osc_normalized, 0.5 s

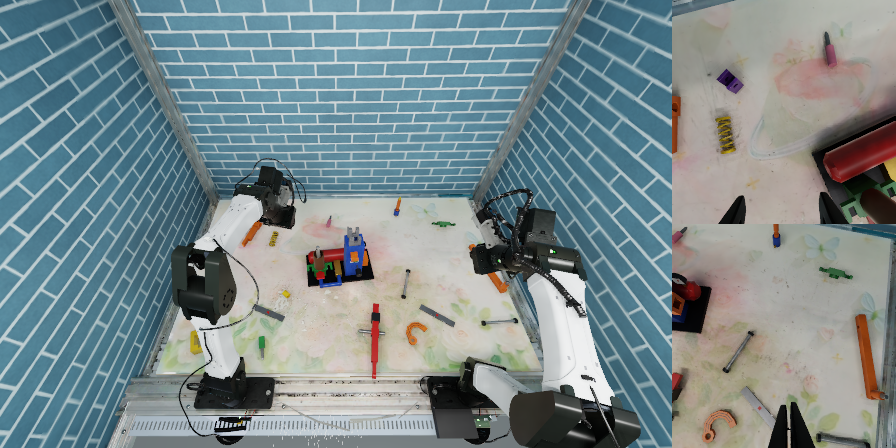R 275 -323 257, 60 14 -79, 23 -97 0, 0. L 461 201 178, 43 -15 -89, -26 -97 4, 46. Camera -123 35 861, 64 0 -77, 0 -100 -1

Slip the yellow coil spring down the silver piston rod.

[0.000, 0.000, 0.000, 0.000, 0.000, 0.000, 1.00, 0.151, 0.289, -0.253, 0.026, -0.112, 0.133, 0.00]
